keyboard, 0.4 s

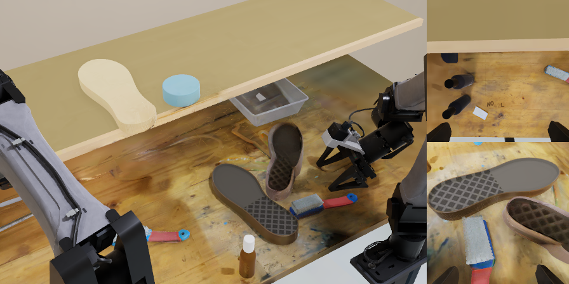R 256 772 815, -79 60 -11, -17 -3 99, 74. L -325 543 545, -24 90 37, 86 1 52, 92. Camera 854, 0 64 77, 100 0 0

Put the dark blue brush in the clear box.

R> a1 s12 q1 j1
